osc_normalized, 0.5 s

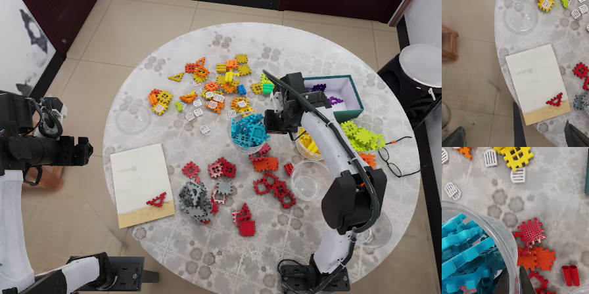R 434 -180 159, 27 25 -93, 8 -97 -23, 8. L 272 346 314, 45 -2 -89, -1 -100 2, 92. Camera -17 -10 927, 44 -2 -90, 1 -100 2

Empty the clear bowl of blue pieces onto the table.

[0.177, 0.187, -0.203, 0.004, 0.005, 0.161, 1.00, 0.000, 0.000, 0.000, 0.000, 0.000, 0.000, -1.00]
